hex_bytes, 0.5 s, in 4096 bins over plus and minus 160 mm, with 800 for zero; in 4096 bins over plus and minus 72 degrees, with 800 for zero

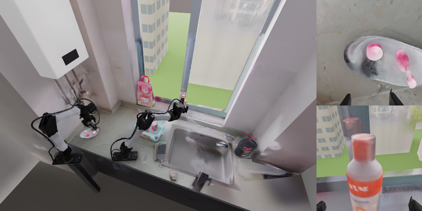R 219 947 996, 34 18 92, 93 6 -36, 91. L -599 1040 820, -5 99 11, -68 4 -73, 40. Camera 1165, 0 70 72, 100 0 0

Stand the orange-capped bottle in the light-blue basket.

7027C5A5380B8C87FB015800800800800800800923
